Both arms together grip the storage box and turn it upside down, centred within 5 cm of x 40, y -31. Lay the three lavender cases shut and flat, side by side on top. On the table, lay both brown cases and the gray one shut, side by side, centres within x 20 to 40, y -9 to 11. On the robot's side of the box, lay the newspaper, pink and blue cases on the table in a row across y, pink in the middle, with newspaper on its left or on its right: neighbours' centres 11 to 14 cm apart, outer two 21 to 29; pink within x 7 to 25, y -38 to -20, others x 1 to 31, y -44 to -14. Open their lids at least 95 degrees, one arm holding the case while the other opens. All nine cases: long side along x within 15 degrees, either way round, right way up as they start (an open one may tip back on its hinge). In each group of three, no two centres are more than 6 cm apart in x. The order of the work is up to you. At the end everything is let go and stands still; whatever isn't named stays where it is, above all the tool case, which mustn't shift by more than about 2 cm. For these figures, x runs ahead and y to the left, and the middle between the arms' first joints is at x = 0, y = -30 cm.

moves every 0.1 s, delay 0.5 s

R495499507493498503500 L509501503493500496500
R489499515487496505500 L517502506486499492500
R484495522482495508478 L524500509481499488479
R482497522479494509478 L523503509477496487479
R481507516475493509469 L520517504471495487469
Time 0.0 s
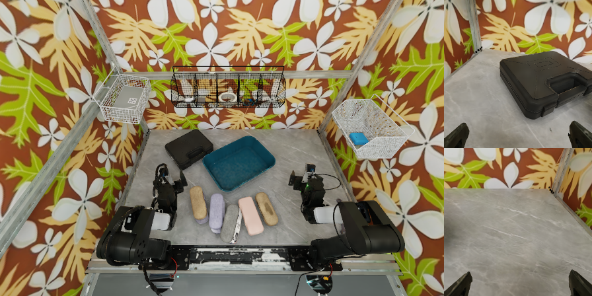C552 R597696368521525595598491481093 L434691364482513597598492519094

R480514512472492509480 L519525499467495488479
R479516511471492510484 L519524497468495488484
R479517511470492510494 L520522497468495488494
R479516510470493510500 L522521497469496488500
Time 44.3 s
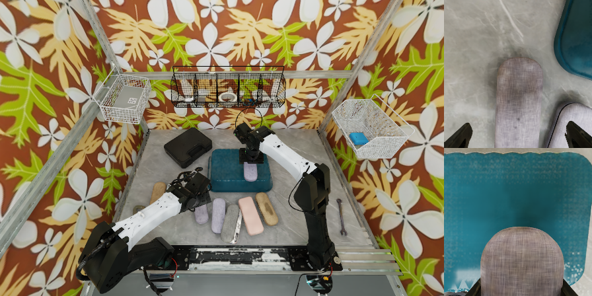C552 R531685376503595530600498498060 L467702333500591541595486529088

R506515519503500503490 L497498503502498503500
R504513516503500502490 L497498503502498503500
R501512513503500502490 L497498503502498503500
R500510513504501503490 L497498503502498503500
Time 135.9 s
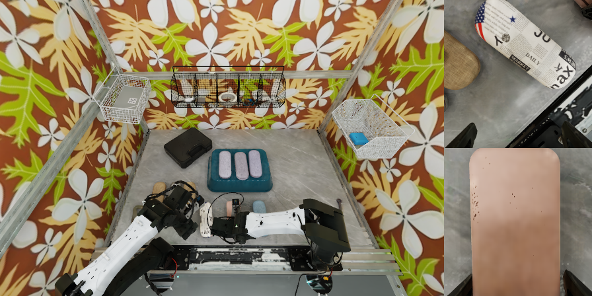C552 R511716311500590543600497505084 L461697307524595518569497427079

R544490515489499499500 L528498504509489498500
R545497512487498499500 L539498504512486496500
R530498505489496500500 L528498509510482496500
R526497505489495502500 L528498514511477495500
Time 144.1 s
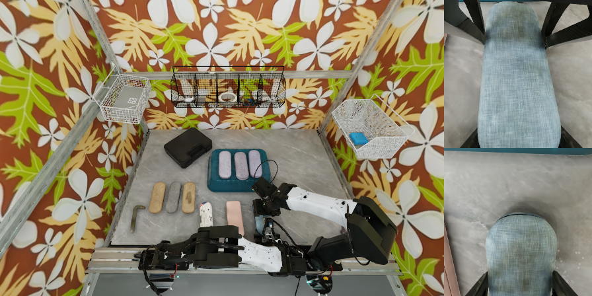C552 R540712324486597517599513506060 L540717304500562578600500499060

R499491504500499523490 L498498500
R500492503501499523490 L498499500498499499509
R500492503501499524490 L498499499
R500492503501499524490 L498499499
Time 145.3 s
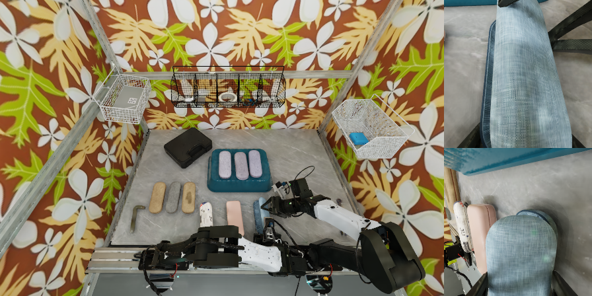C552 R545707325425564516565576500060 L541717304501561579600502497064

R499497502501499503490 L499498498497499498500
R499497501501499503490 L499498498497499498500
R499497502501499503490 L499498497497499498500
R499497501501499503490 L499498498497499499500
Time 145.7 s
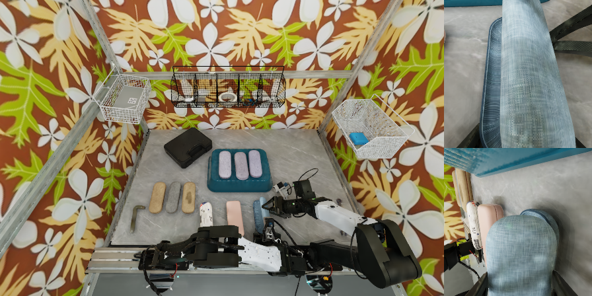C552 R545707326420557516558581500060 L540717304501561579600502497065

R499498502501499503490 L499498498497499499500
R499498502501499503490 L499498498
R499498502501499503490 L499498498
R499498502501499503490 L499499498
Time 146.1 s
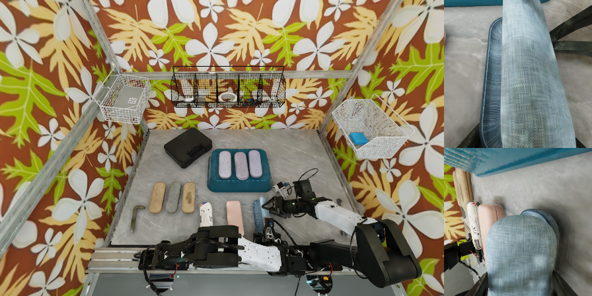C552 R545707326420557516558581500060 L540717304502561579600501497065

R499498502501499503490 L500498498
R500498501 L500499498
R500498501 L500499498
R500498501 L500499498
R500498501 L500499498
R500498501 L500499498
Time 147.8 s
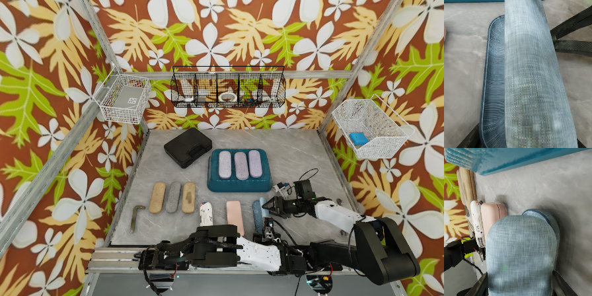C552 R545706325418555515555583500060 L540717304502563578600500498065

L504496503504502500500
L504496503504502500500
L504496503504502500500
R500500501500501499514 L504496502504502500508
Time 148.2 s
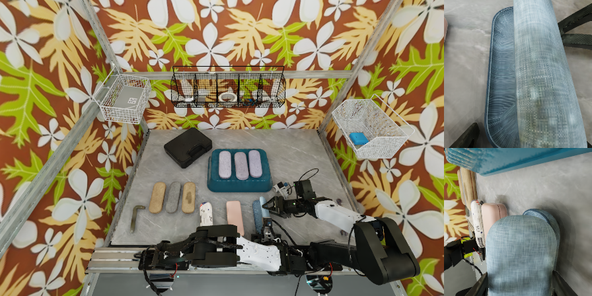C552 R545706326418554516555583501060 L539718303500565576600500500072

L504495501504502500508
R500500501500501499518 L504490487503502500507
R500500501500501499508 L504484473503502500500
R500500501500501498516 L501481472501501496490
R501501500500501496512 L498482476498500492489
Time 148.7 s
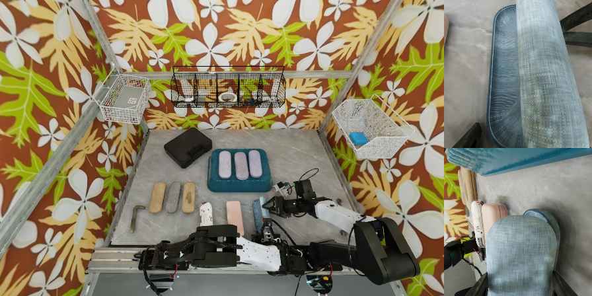C552 R545706326418554516555583502061 L539718303500565576600500500072

R500502500500501491506 L490487490495497490479
R500502500500501486500 L487488500493495488485
R499501500500501483500 L489491503492495486478
R501502502501502481500 L493493504492496484486
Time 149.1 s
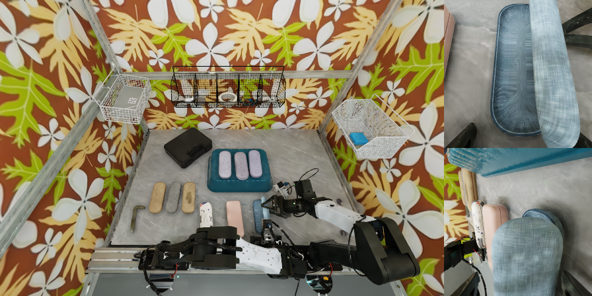C552 R545706326417554516555583502079 L539716301499565576600500501079

R503504500500502480500 L496496507492496484480
R505506499499503479500 L498496510492497484487
R506504500499503481500 L504500518494498487493
R507503500499504484500 L507502522497500491500
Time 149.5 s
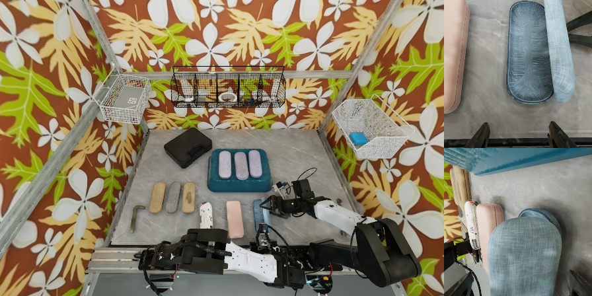C552 R544707326422560516561579503091 L535711294504569572600491503052

R507503500499504486500 L511504523499502494500
R506503499499503488500 L511504519500504497500
R505501500499502491500 L511502515501505497500
R504500500500502489500 L512501512502505497500
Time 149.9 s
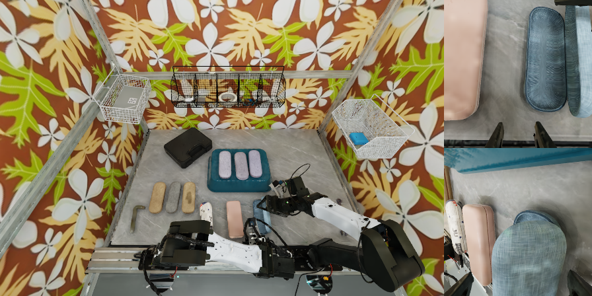C552 R543707326431571516572569505091 L530709296508574567598480509029

R503501500500502487500 L511503510502504498500
R502502499499502486500 L510503509502504499500
R505503500499503484495 L509503506502504499500
R506504499499503482495 L508503504502504499500
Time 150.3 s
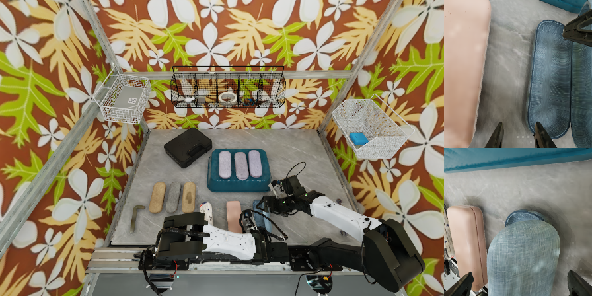C552 R543708326441579517581559505091 L529710304510576564596475515029

R506504499500503480495 L507503503502503500500
R507504499500503479500 L507502503502503500500
R508506500500504481494 L507502503502503500500
R509507500500504484495 L507502503502503500500
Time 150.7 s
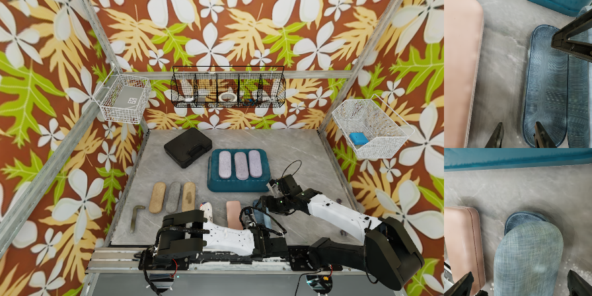C552 R543708326449584518586551506090 L530710306512576564595473514029

R509506499500504488500 L507502503502503500500
R508503499500503492500 L507502503502503500500
R506500500500503495500 L507502503502503500500
R505499500500502496500 L506502503
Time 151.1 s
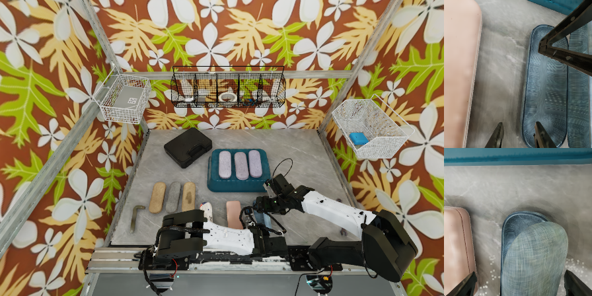C552 R541709326462591517592538507084 L530711307513576564595473513029

R505499500500502496500 L504502502
R505499500500502496500 L502502502
R504499500500502496500 L501503501
R504499499500502496500 L500503501
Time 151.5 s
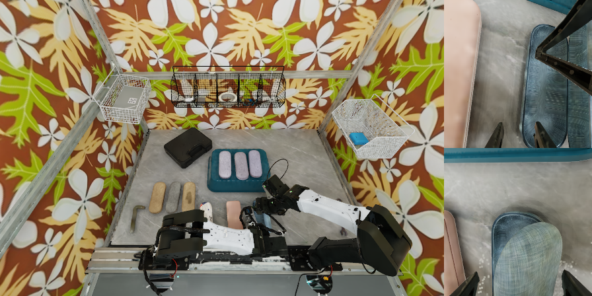C552 R542711326470594518595530506080 L530711307513576564596473512029

R504499499500501496500 L500503501
R504498499500501497500 L500503501
R504499499500501497500 L500503501
R504498499500501497500 L500503501
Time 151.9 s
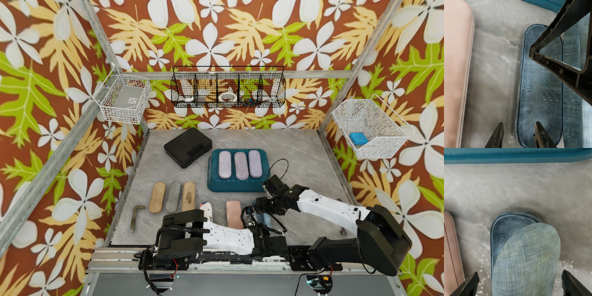C552 R543711326470594518595529505080 L531710307515575564596473510029

R504499499500501497500 L500503501
R504498499500501497500 L500503501
R504498499500501497500 L500503501
R504499499500501497500 L500502501
R504498499500501497500
R504498499500501497500
R504498499500501497500
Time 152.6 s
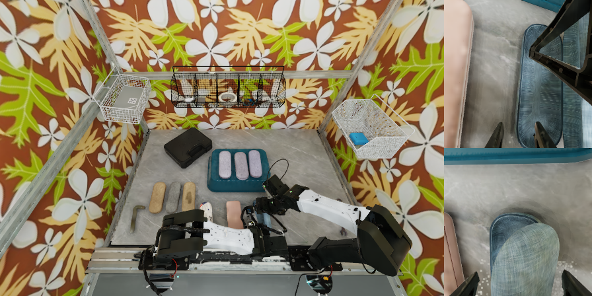C552 R543711326471594518596529505080 L532710307515575564596473510029

R504498499500501497500
R504498499500501497500
R503498500500501497500
R501498500
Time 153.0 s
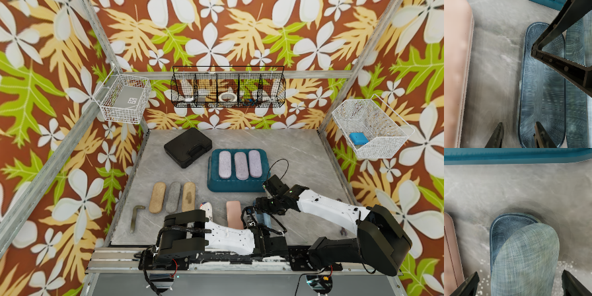C552 R543711326471594518596529505080 L531711307514575564596473510029

hold
hold
hold
hold
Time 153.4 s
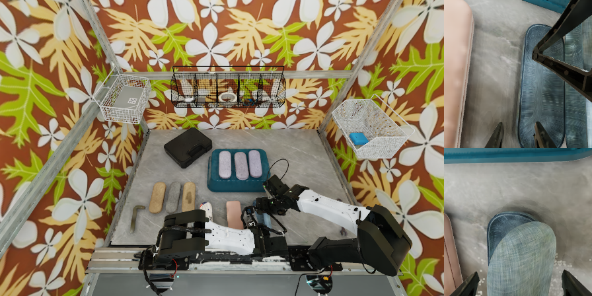C552 R543711326472594518596528504080 L531711307514575565596473510029

R501500500 L501506501500502500500
L502512503500504500500
R502500501500501500500 L502516503500504500500
R502500501 L502518502
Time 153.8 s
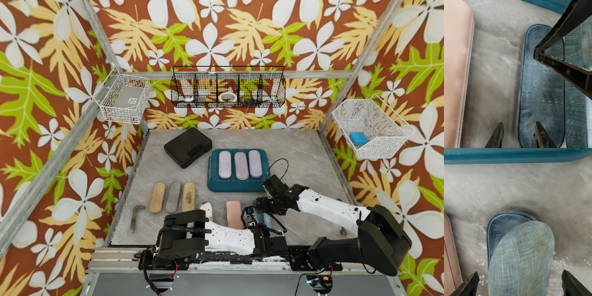C552 R544711326473595518596526504080 L531711307514575565596473510029

R502500501500502500500 L503512501
R503500501 L502507501
R503500501 L501503500499500499486
R503500501500502500500 L499503500499500500486
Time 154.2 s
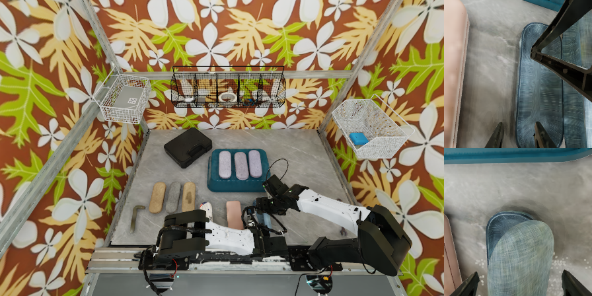C552 R544711326474595518596526504080 L532712308516574565596473508029

R504499501 L499503500499500500485
R504499501 L499502500499500500492
R504499501500503500500 L499502500499500500489
R504499501 L499502500499500500494
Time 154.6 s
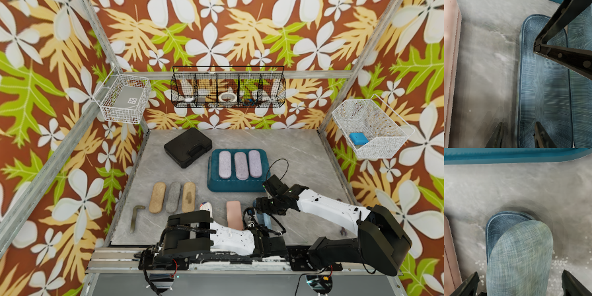C552 R544711326474595518597526503080 L533716308517574565596473506026

R507497501 L499502500499500500495
R510494501 L499502500499500500495
R516490501501502501492 L499502500499500500495
R519488501501501501492
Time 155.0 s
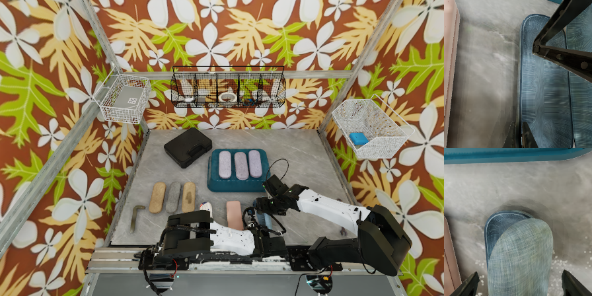C552 R544711326474595518597526503080 L533716308517574565596473506006

R521487500500499501481
R520489497499498500485
R514492496499497500492 L498501500
R513496496499497500490 L498501499
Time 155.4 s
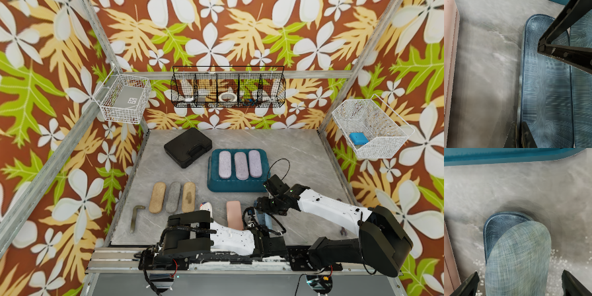C552 R546710326475595519597525500078 L533716308517574565596473506006

R511498497499497501490 L498501499
R512499498500498501495 L498501500
R511500497 L498501500
R507500496 L498501499
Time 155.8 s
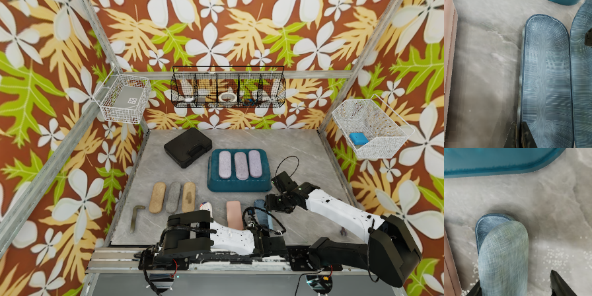C552 R552707327475595521597526498059 L534716308517574565596472506006

R508503495 L498501499
R509506494498498501500 L498501499
R509507494 L498501499
R507506493 L498501499
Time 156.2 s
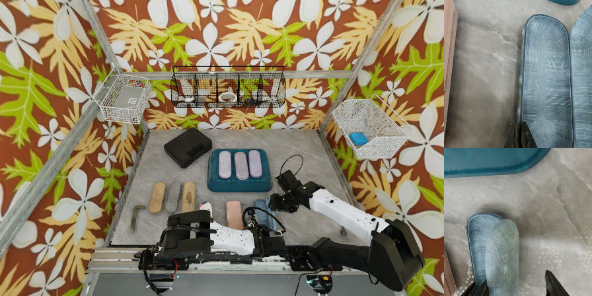C552 R555706327476595520597525499049 L534716308518574565596472506006

R504505493 L498501499
R502504493
R502504493
R502504493
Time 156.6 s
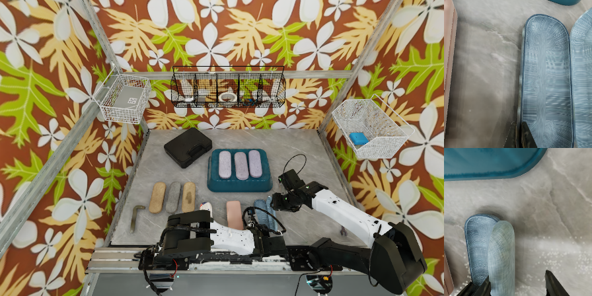C552 R557705328476595521597525499049 L534716308518574565596472506006

R502504493
R502504493
R502504494
R502503495
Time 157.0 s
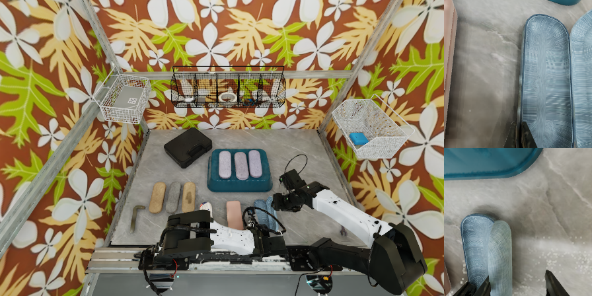C552 R558705328476595521597525499049 L534716308518574565596472506006

R501502497
R500502498
R500502498
R500502498
R501502498
R500501498
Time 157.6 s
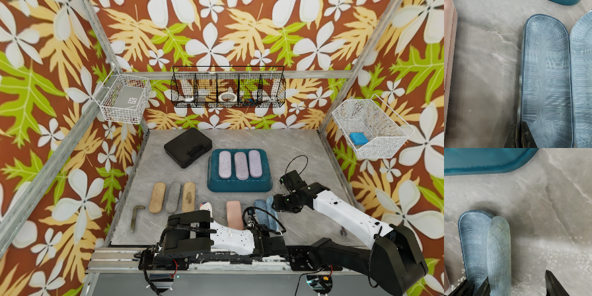C552 R558706327475595520597526500049 L534716308518574565596472506006

hold
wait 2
R499499500 L499498500499500500514
R497499500 L499495500499500500506
R497497500 L499492500499500500515
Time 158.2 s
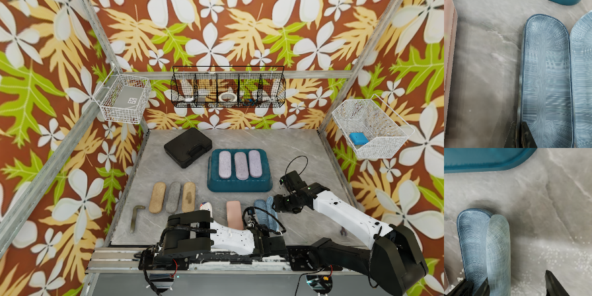C552 R558706326475595519597526500049 L534716308518574565596472506006

R496495500 L502487501501500499507
R497490501 L504481501501500499516
R497484502 L507475501501499497511
R497473504 L510463501502500496506
R496465504 L515451501502500494500
R485465503501500498505 L512444500503500494500
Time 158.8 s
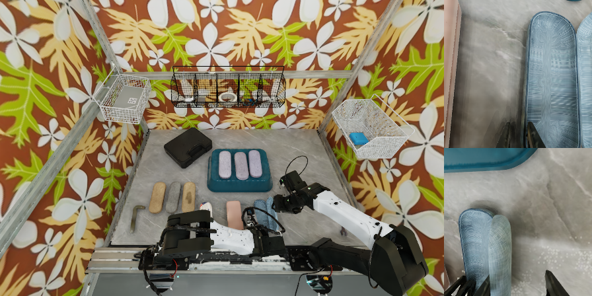C552 R558706326474595519597526500049 L532717308516576563596474506018

R475469499500500495500 L508442498504500495500
R466482498499500492538 L495455495506500499540
R464494499499503490535 L485467494507501503540
R464501501499505489519 L479476493509501505529
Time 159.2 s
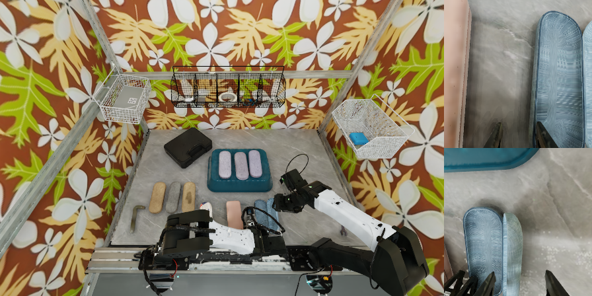C552 R558702326474595519597526500049 L531715307513577563597478506031

R462503504501506489500 L472483494512502507522
R461502507502506490500 L466489495514502508517
R460503507503505490500 L463491495515502509507
R471502508503505494500 L479487498513502504500
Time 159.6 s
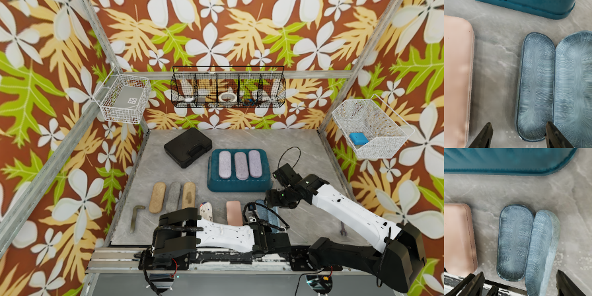C552 R548693325475595519597524506079 L531703306514577563597478506060

R468504509504505495500 L488487499512503502500
R462506509505505496500 L493489499513504500500
R452508509505504495500 L490492498514505501500
R446514508506504498500 L500497499513506499500
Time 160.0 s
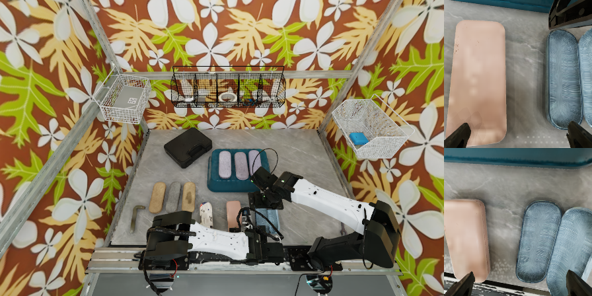C552 R535695324486598515599513507088 L519704303505575566599490503091

R446516509506505501500 L515497501512507496500
R453517506506504503500 L519499503510507495500
R472519504504504501500 L513506505508504498500
R482518504504504500500 L510508505507503499500
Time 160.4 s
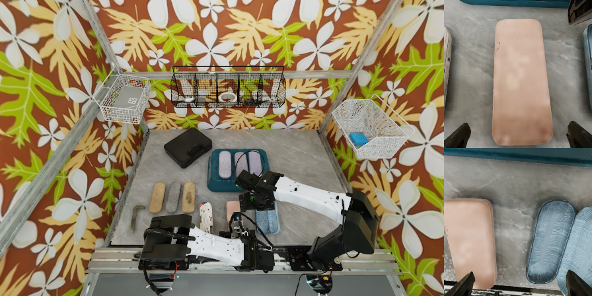C552 R530696323495599514600504507088 L510707302497572570600500504091

R486517504504503500500 L511506505506503498500
R489515504504502499500 L510503505506503498500
R492515504503502499500 L510499505506503497500
R496516504503502498500 L510498504506503498500
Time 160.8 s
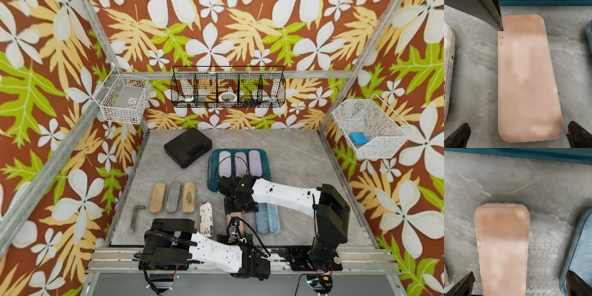C552 R514702323499599516600500508088 L507709300499567574600501501091

R497517503503502498500 L509497504506503498500
R499519502502501497500 L509497504506503499500
R499517502502501497500 L508497504506502499500
R499516502502501497500 L509496504506502499500
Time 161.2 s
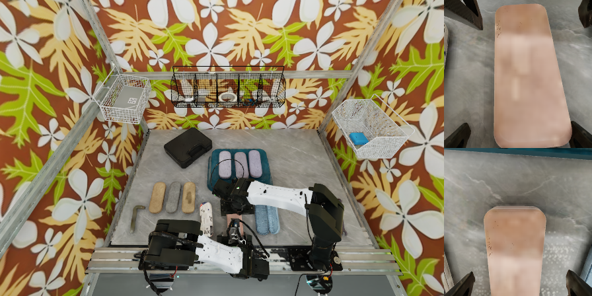C552 R511705323497599517600502506088 L507713300499567574600501500091

R499516502502501497500 L508495504506502499500
R500514502502501497500 L509493504506502498500
R500512502502501497500 L509492504506502498500
R500510502502501497500 L509493504506502498500
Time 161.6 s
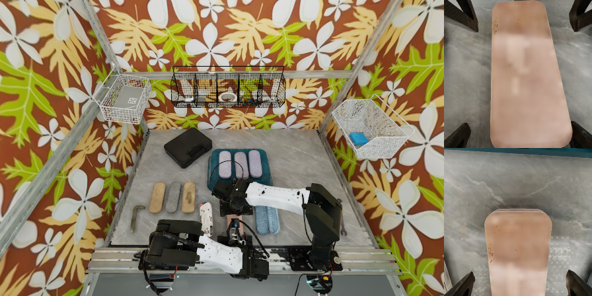C552 R510708324497598517600502505088 L508714300499567574600501500091

R500510501502501497500 L509493504506502498500
R501510501502501497500 L509493504506502498500
R501510501502501497500 L509492504506502498500
R501509501502501497500 L509493504506502498500
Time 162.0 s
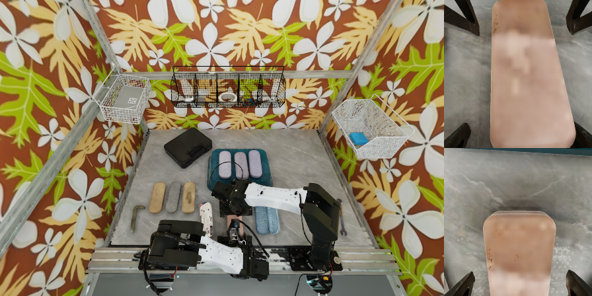C552 R510710324497598517600502505088 L507715300499567575600502500091

R501509502502501497500 L509493503505502498500
R500509502502501497500 L509494503504502498500
R501509502502501497500 L508494502504502498500
R501509501502501497500 L508494502503502498500
R501509501502501497500 L508494502504502498500
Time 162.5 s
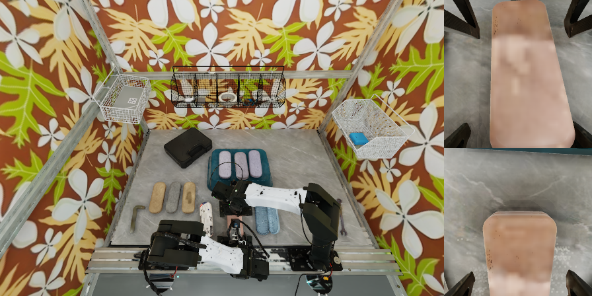C552 R510710324496598517600503505088 L508715301499566575600502500091

R501509501502501497500 L507494502504502498500
R501508502502501497500 L507494502503502499500
R501508502502501497500 L507494502503502499500
R501508501502501497500 L506494502503502499500
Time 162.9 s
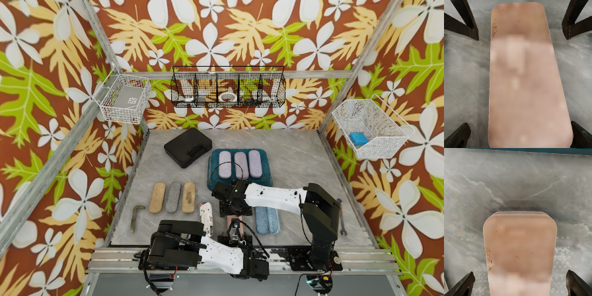C552 R510710324496598518600503505088 L508715301499565576600501500091

R501507501502501497500 L506494502503502499500
R501506501501500497500 L507494502503502499500
R501506501 L506494502503502498500
R501506501 L507494502503502498500
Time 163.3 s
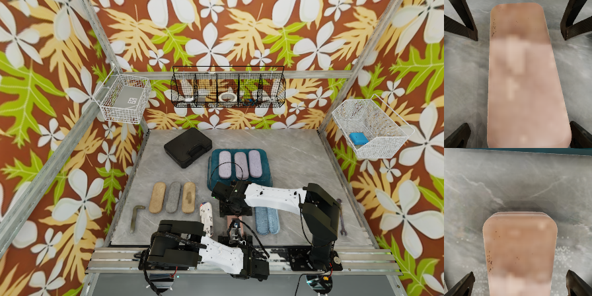C552 R510710324497598518600502505088 L508715301500565576600501500091

R501505501 L506494502503501498500
R501505501 L506494502503501499500
R501505501 L506494502503501499500
R501505501 L506494502503501499500
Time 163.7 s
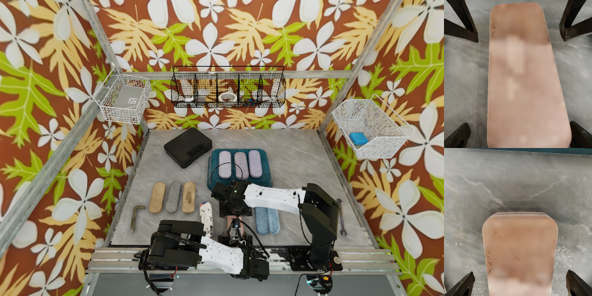C552 R510711324497598518600502505088 L508715301500565576600501499091

R501504501 L505494502503501499500
R500502501 L505494502503501499500
L505494502503501499500
L505494502503501499500
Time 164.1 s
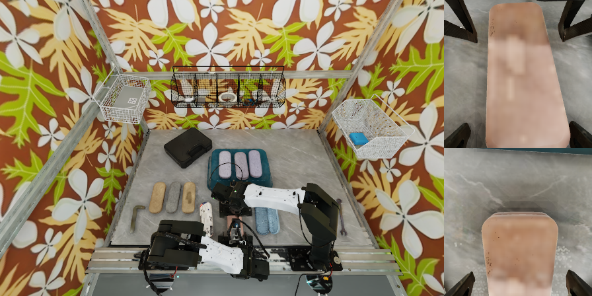C552 R510711324498598518600502505088 L508715301500565576600501499091

L505494502503501499500
R498499502 L505501502503501499500
R498500503 L505507502503500499500
R498500504 L505511502
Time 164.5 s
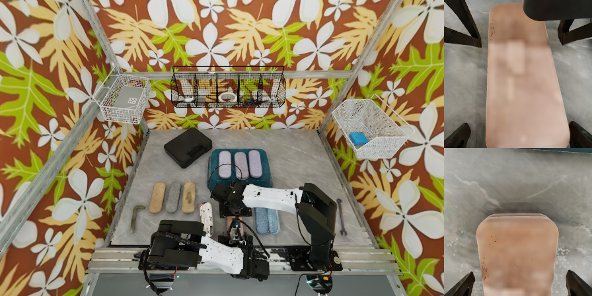C552 R510712324499598518600500505088 L508715301500565576600501499091

R497499505501499501500 L505512501502499498500
R496497505501499501488 L505507501501499498494
R496497505501499502488 L504503501501499498494
R496497505501499502483 L502502500500499498486
R497497504501499502490 L501501500500499499489
